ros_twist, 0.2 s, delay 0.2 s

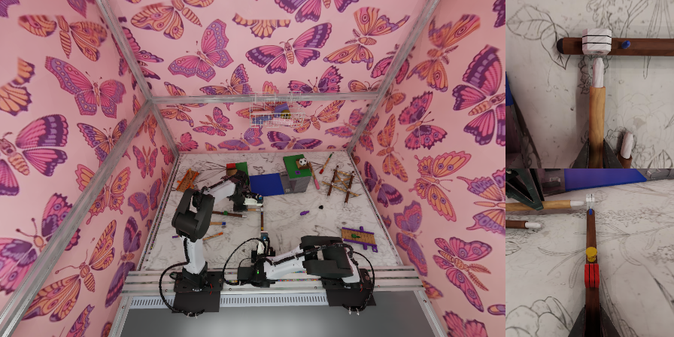R 150 34 19, 87 -2 -50, -4 -100 -4, 12. L 316 112 28, -1 -28 -96, -100 4 0, 11. Camera -121 73 886, 64 0 -77, -2 -100 -1

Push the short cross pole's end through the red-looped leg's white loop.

right_twist: {linear: {x: 0.000, y: 0.000, z: 0.000}, angular: {x: 0.00, y: 0.00, z: 0.00}}
right_gripper: {position: 0.000}
left_twist: {linear: {x: 0.010, y: -0.001, z: 0.005}, angular: {x: -0.01, y: -0.01, z: 0.03}}
left_gripper: {position: 0.000}
